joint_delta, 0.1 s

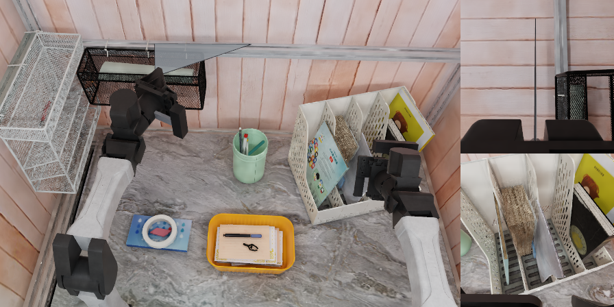R joints -1 72 72 -41 1 1, 342 -314 239, 76 -3 -65, -4 -100 0, 74. L joints -6 95 91 5 20 91, 539 235 425, 90 -43 1, 2 1 -100, 1. Camera -192 26 1134, 57 2 -82, 4 -100 0

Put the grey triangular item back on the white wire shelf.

L501494503499501502499
